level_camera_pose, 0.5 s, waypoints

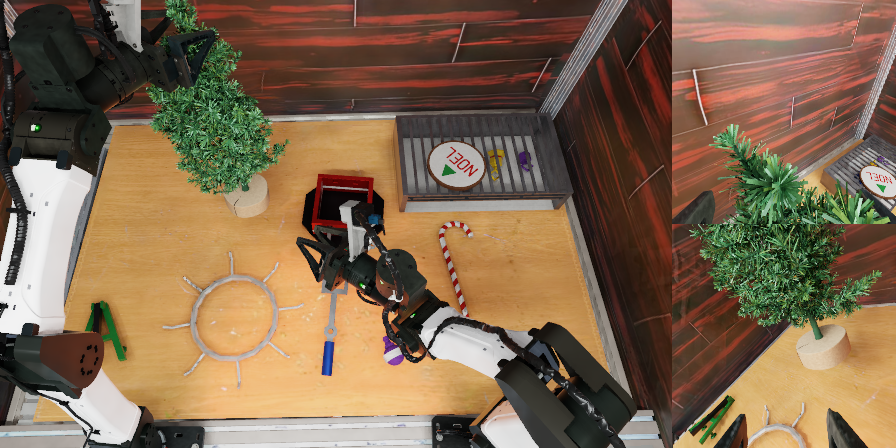R -53 705 336, -79 6 61, 55 50 67, 48. L -214 431 529, 58 10 81, 81 -5 -58, 77. Camera 924, -1 89 46, 100 2 0
R487676334421506561555550567048 L446608382558510581581495442077

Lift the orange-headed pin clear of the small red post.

R497692330430530565570512571047 L446601380558503581581498442036
